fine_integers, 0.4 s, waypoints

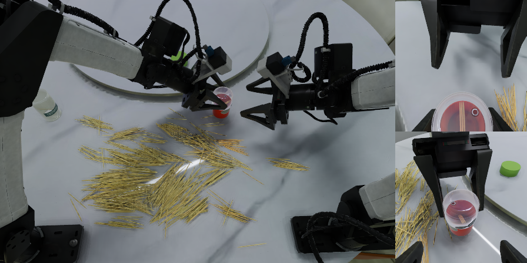R 288 -147 92, 27 87 -40, 95 -31 -3, 79. L 307 -87 82, -13 -88 -45, -99 13 2, 50. Camera -86 2 561, 53 -4 -85, -4 -100 3
28786,-14651,9158,-17811,-12686,-11424,7931,30653,-8650,8156,14261,-16126,8593,4997

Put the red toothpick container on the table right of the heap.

28789,-14651,9161,-17800,-12701,-11453,8000,29146,-13570,13187,14314,-16093,8607,3835
